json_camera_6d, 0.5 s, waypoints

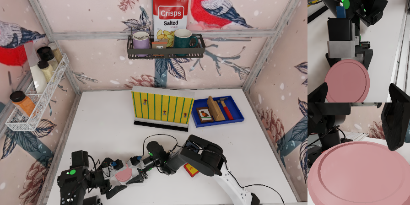R -129 340 823, -89 43 -16, -44 -67 59, 64. L -139 310 751, 70 19 69, 40 70 -60, 95. Camera 888, -1 -65 -76
{"right": {"position": [-0.129, 0.340, 0.823], "rotation": [-0.147, -0.599, -0.787, -0.439, -0.673, 0.595], "gripper": 0.064}, "left": {"position": [-0.139, 0.310, 0.751], "rotation": [0.591, -0.693, -0.413, 0.398, 0.695, -0.598], "gripper": 0.095}}

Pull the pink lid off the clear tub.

{"right": {"position": [-0.129, 0.341, 0.822], "rotation": [-0.146, -0.599, -0.787, -0.443, -0.672, 0.593], "gripper": 0.052}, "left": {"position": [-0.135, 0.310, 0.779], "rotation": [0.579, -0.716, -0.392, 0.453, 0.681, -0.575], "gripper": 0.096}}
